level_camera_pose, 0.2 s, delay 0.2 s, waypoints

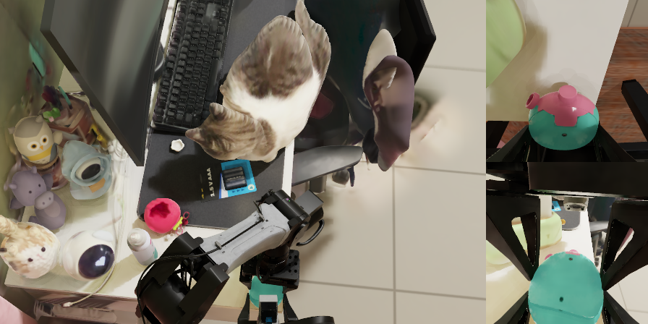R 47 1205 281, -1 26 97, 100 0 1, 69. L 48 1182 303, -6 96 -28, 99 2 -13, 65. Camera 1219, 0 90 44, 100 0 0
R512801320499526597600500501069 L512796326494596472599502487065

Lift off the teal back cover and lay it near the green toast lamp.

R512804319501532595600500499063 L512794326495597475599502487061
